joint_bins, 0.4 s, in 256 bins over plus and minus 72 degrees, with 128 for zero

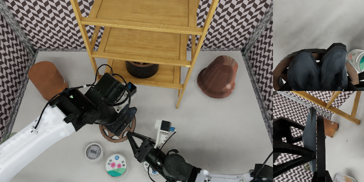R joints 65 84 18 64 17 65, 211 20 184, 67 74 -5, 28 -32 -91, 9. L joints -43 88 84 -61 1 -1, 263 59 211, 27 -29 -92, -68 -73 3, 73. Camera 2 -8 830, 51 1 -86, 1 -100 -1

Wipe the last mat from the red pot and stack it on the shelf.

126 126 128 126 126 128 0 128 109 104 132 128 128 87
